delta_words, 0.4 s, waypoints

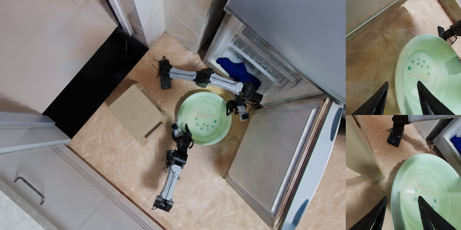R 62 1390 -7, 2 67 74, 90 -33 28, 61. L 376 1393 76, -20 74 -64, -93 -35 -12, 60. Camera 1529, 1 100 5, 100 -1 0

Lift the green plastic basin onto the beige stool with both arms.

R down 16 away 6 tipaway 0 close 1 L left 3 down 13 near 6 tipaway 0 open 1
